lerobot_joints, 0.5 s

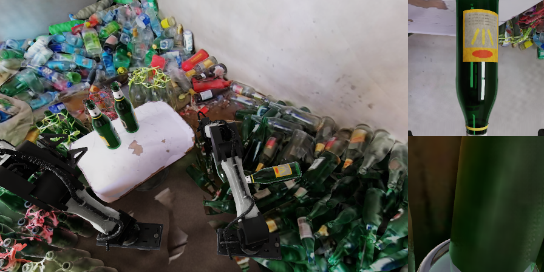R joints 18 173 120 -38 19 4, 470 -100 -229, 10 -31 -95, 23 -92 32, 68. L joints 68 104 74 -73 63 -76, 248 413 171, 79 -43 -43, 47 88 -1, 94. Camera -116 -38 853, 53 2 -85, 7 -100 2
{"right_j1.pos": 18.4, "right_j2.pos": 173.0, "right_j3.pos": 120.5, "right_j4.pos": -37.7, "right_j5.pos": 18.7, "right_j6.pos": 4.3, "right_grip.pos": 72, "left_j1.pos": 68.0, "left_j2.pos": 104.2, "left_j3.pos": 73.8, "left_j4.pos": -73.2, "left_j5.pos": 63.4, "left_j6.pos": -75.8, "left_grip.pos": 99}

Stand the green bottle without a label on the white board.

{"right_j1.pos": 18.5, "right_j2.pos": 162.6, "right_j3.pos": 109.2, "right_j4.pos": -34.1, "right_j5.pos": 15.6, "right_j6.pos": 3.7, "right_grip.pos": 25, "left_j1.pos": 68.0, "left_j2.pos": 104.2, "left_j3.pos": 73.8, "left_j4.pos": -73.2, "left_j5.pos": 63.4, "left_j6.pos": -75.8, "left_grip.pos": 100}
